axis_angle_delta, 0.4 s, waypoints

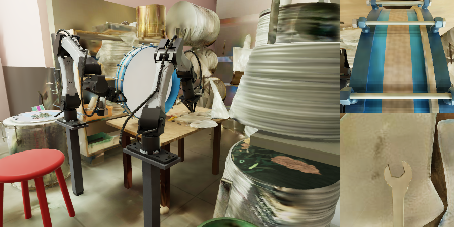R 475 -147 76, 38 4 -92, -8 -99 -7, 13. L 143 51 160, 89 -4 -45, 8 99 7, 71. Camera -487 -828 325, 73 64 -22, 66 -75 0

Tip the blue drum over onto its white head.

right position: 3.7 0.0 -1.7; rotation: 0.00 -0.13 -0.99 12.9; gripper: 0.0
left rotation: -0.08 -0.09 -0.99 0.1; gripper: 3.0
